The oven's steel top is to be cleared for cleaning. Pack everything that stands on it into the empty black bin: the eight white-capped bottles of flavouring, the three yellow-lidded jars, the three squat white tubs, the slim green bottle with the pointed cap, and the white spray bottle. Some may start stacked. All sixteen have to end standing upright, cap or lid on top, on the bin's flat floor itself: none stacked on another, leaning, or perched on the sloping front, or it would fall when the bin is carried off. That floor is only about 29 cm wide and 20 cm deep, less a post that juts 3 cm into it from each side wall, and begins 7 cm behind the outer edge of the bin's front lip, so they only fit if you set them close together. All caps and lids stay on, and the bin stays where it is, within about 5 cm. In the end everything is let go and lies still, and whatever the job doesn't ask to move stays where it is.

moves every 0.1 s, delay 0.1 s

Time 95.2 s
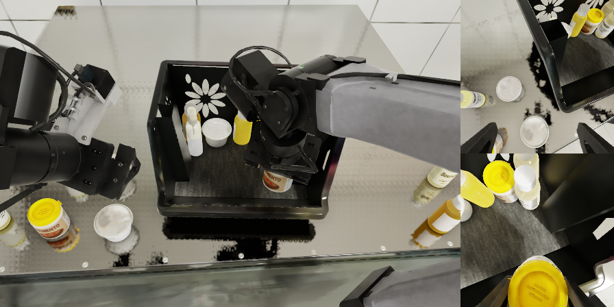C551 R531615342518590540592498462052 L461599327523575562593502462086

R485506548511501497490 L461523482495498501500
R489506548511501497490 L465526482495499500500
R492507547511501497490 L467527482496499500500
R496504541510501498490 L470529483497500499500
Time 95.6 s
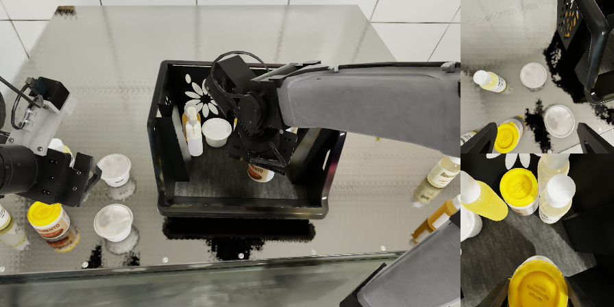C551 R526622353519588543592499462052 L446603326517577562595503470086

R497501534510501498490 L474527485498500499500
R499494526509501498490 L485520490
R500493521508501497490 L489518494
R503495518506501497490 L490517496501502499500
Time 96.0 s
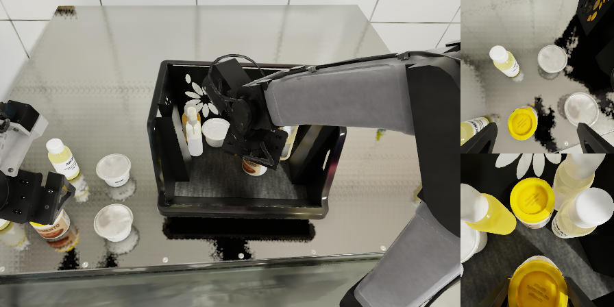C551 R524627359518587547593501462052 L436610322514578561597503474086

R504496516505502496490 L488519495
R505495514505502496490 L493515495
R506494512505502496490 L495513496501501499500
R506491511505502497490 L496511496
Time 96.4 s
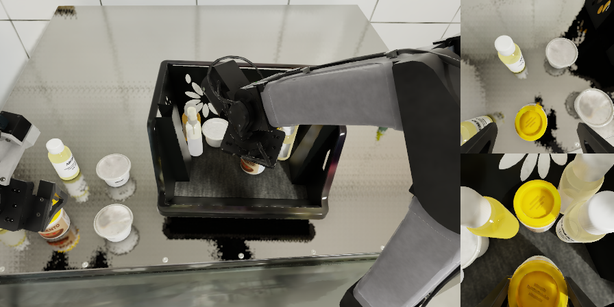C551 R523628361518586548593502462052 L432614322514578561597503474086

R506492510504502496490 L497513495
R507492509504502496490 L497513495499500498500
R507492509503502496490 L499512495
R506493508503501496490 L499513495
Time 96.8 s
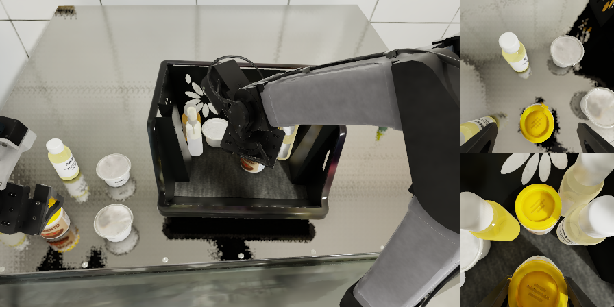C551 R524628362518585549592502462052 L430617322513578562597504474086

R503494507502501498490 L500514495499499498500
R502496503 L501512495
L502509495
L502506495
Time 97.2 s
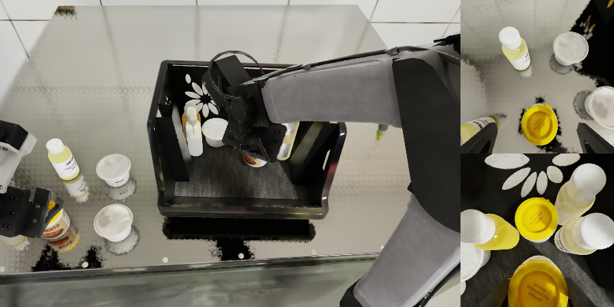C551 R525626364521583551592501461052 L429619322513577562597504474086

L503506494
L503505494
L502503496
L502500498
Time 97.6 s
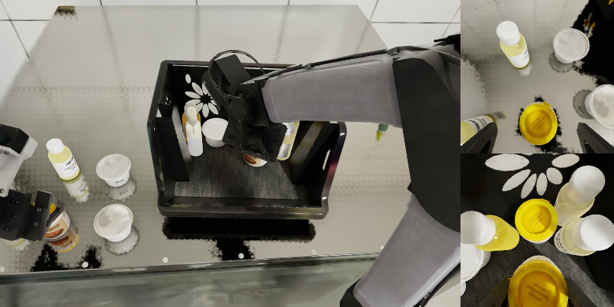C551 R525626364521583551592501461052 L429620321514578561597503475086

L502499498
L501500498
L501501498
L501502498
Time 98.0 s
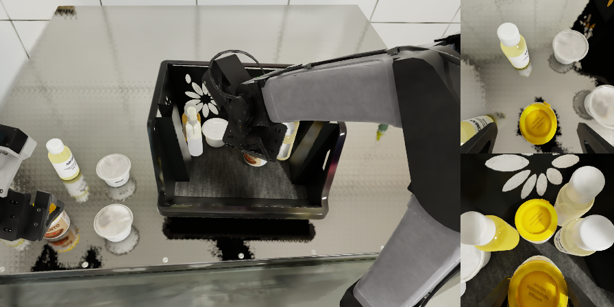C551 R525626364521583551592501461052 L429620321514577562597503475086

L501502498
L501502498
L501502498
L501502498
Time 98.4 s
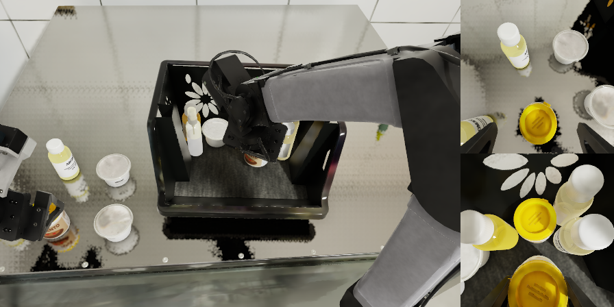C551 R525626364521584551592500461052 L429620321514577562597503475086

L501502498
L501501499
hold
hold
hold
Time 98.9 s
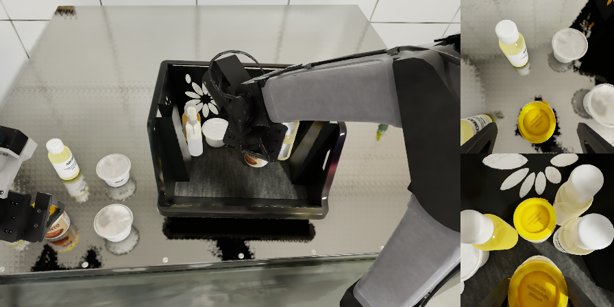C551 R525626364521584551592500461052 L430620321514578561597502475086

hold
R500505502 L500506501
R502510504 L499512501
R502513505 L499518502
R501514505 L497516506
R498513504 L495510510504500503500
R498510503 L494506512506500503500
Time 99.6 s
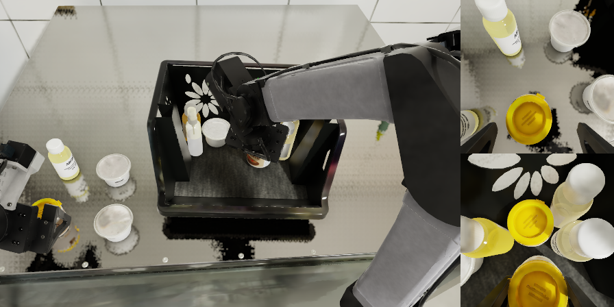C551 R527628365522584550592499460052 L431627318517580557597498475086

R498510501 L494504512506499503500
R499509499 L494504511505499503500
R499509498 L495503511505499503500
R499509498 L495503511504499503500
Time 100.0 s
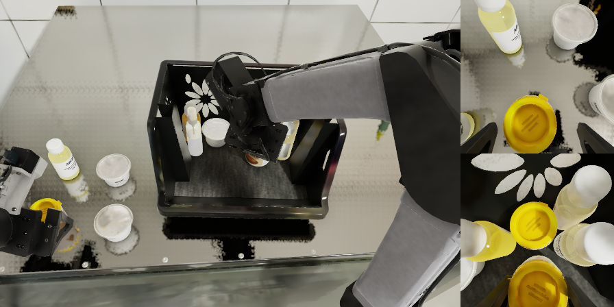C551 R526628366522583551592500460052 L431630319516580558597499475086

R499509498 L495502510504500503500
R499507498 L495500510504499503500
R499504499 L494498509504499503500
L495497508504499503500
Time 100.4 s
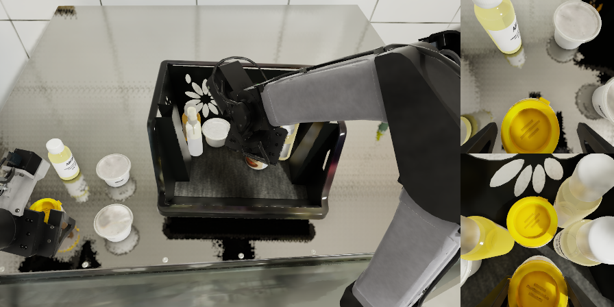C551 R526630365521584550592500460052 L431632320516579559597499475086

L495497507503499503500
L495497507503499503500
L495497507503499502500
L495498505502499502500
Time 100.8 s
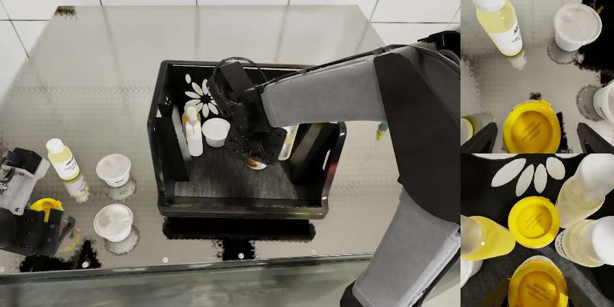C551 R526630365521584551592501461052 L430631321516578560597500475086

L496499503
L497499502
L498500501
hold
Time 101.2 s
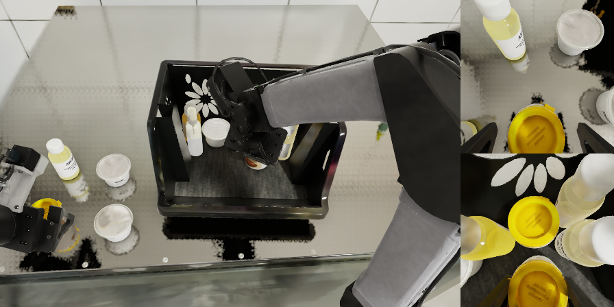C551 R526630365521584551592501461052 L430631322515577562597501475086

hold
hold
hold
hold
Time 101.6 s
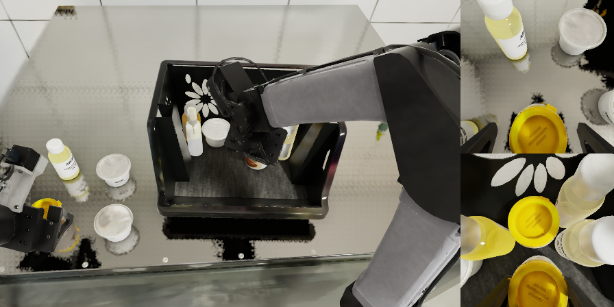C551 R526630365521584551592501461052 L429631322514578561597502476086

R500500500500500499514 L500500500500500500460
R500500500500500499509 L500500500500500500460
R500500500500500499508 L500499500500500500460
L500500500500500500460
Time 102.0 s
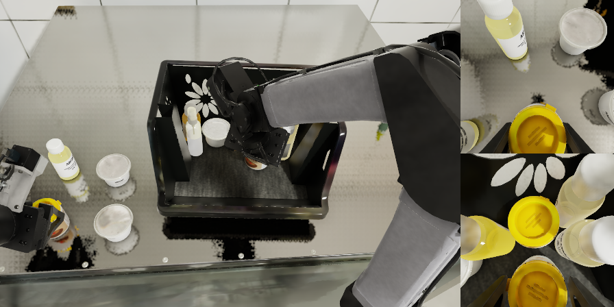C551 R526630365521584551592501461062 L429631322514578561597502476052

L500500500500500500460
L500499500500500500460
hold
R500492498 L500491499
R499484496 L500482499
R501470490 L506468499
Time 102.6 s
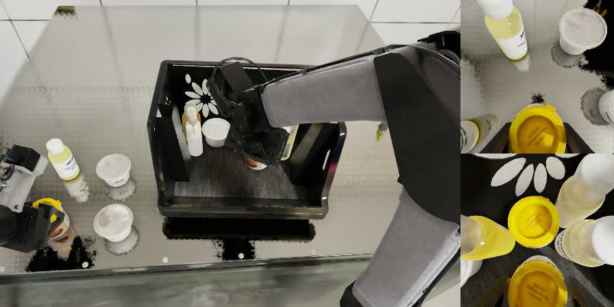C551 R526630365521584550592501461061 L429631321514578561597501476052

R500456485 L510454501501499500490
R505445476 L521449502501497500490
R512440469503502501500 L528453499498495499490
R520446464502503501500 L533463495495492498490
